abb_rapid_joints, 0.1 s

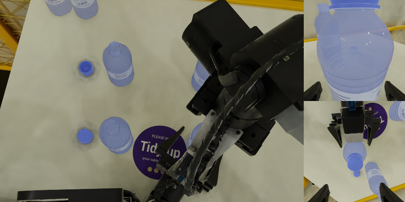R joints 42 95 94 -89 0 -108, 217 -119 206, -1 0 -100, 52 86 0, 73. L joints -80 138 47 85 -53 -4, 207 -107 47, 89 -46 -6, -46 -89 -1, 92. Camera 92 -22 701, 29 4 -96, 13 -99 0
T_ROB_R: MoveAbsJ [41.5,95.0,93.8,-88.9,-0.1,-107.6], vmax, fine, tool0;
T_ROB_R: g_MoveTo 72.5;
T_ROB_L: MoveAbsJ [-80.2,138.0,47.0,85.4,-52.8,-3.9], vmax, fine, tool0;
T_ROB_L: g_MoveTo 92.1;

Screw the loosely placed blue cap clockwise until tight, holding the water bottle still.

T_ROB_R: MoveAbsJ [41.9,95.3,94.2,-88.5,-0.1,-106.9], vmax, fine, tool0;
T_ROB_R: g_MoveTo 73.6;
T_ROB_L: MoveAbsJ [-80.0,138.0,47.6,85.3,-51.6,-4.0], vmax, fine, tool0;
T_ROB_L: g_MoveTo 52.8;
